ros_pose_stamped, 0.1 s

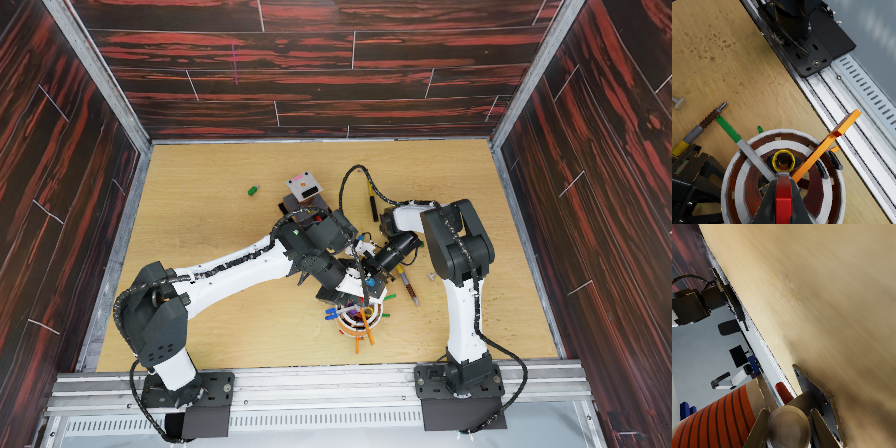R 219 -84 44, -55 72 -42, 1 -50 -86, 26. L 147 -81 162, -33 -60 -73, -86 50 -3, 8. Camera -108 -8 936, 50 -3 -86, -3 -100 1
right_pose: {position: {x: 0.2194, y: -0.0840, z: 0.0437}, orientation: {x: -0.831, y: -0.146, z: 0.247, w: 0.477}}
right_gripper: {position: 0.0257}
left_pose: {position: {x: 0.1465, y: -0.0811, z: 0.1616}, orientation: {x: 0.459, y: -0.809, z: 0.194, w: 0.311}}
left_gripper: {position: 0.0079}

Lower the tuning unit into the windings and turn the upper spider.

right_pose: {position: {x: 0.2197, y: -0.0779, z: 0.0457}, orientation: {x: -0.829, y: -0.157, z: 0.253, w: 0.474}}
right_gripper: {position: 0.0000}
left_pose: {position: {x: 0.1456, y: -0.0793, z: 0.1557}, orientation: {x: 0.462, y: -0.810, z: 0.186, w: 0.310}}
left_gripper: {position: 0.0000}
